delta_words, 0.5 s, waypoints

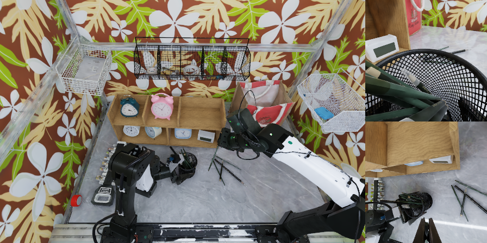R 157 624 418, -34 79 50, 90 43 -6, 5. L 30 825 406, 92 19 35, 35 -1 -94, 83. Camera 872, 1 77 64, 100 -1 0

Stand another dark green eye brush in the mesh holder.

R left 76 up 51 near 38 tipaway 29 ccw 25 tipright 12 close 5 L right 0 close 6
